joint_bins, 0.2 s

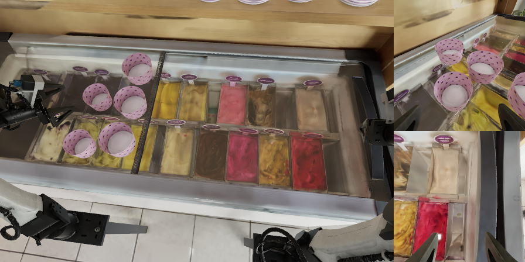R joints -40 104 65 -25 -21 -38, 357 -528 101, 55 1 -84, 5 -100 2, 56. L joints 39 109 62 -34 71 82, 361 394 139, 63 -71 -32, -75 -66 0, 93. Camera 28 -88 730, 40 9 -91, 11 -99 -5

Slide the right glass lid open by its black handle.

123 136 139 124 128 126 149 128 128 128 128 128 128 255
